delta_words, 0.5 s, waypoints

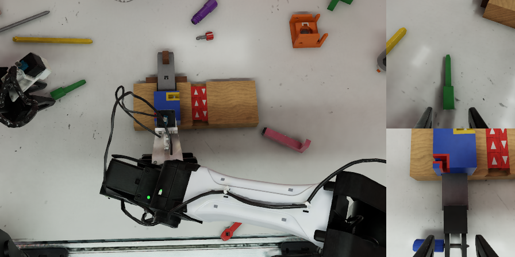R -17 783 184, -2 86 51, 100 0 4, 46. L -274 814 332, 62 70 36, 50 1 -87, 37. Camera 854, 4 95 31, 100 -4 0

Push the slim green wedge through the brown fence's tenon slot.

R away 1 tipnear 1 close 1 L right 8 down 22 away 10 tipnear 1 ccw 1 close 1
